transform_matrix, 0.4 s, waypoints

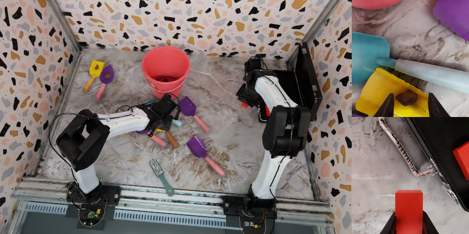R 441 -311 69, 19 -18 -97, -56 -83 4, 29. L 329 67 31, 42 -11 -90, -24 -97 0, 38. Camera -90 -10 891, 46 2 -89, 8 -100 2
right matrix: 0.806 -0.562 0.186 0.441 -0.535 -0.826 -0.176 -0.311 0.253 0.042 -0.967 0.069; gripper: 0.029
left matrix: 0.872 -0.245 0.423 0.329 -0.220 -0.970 -0.107 0.067 0.436 0.000 -0.900 0.031; gripper: 0.038

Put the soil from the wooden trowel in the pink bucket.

right matrix: 0.939 -0.062 0.340 0.518 -0.055 -0.998 -0.028 -0.405 0.341 0.008 -0.940 0.089; gripper: 0.000
left matrix: 0.882 -0.252 0.398 0.327 -0.234 -0.968 -0.095 0.070 0.409 -0.009 -0.912 0.007; gripper: 0.033
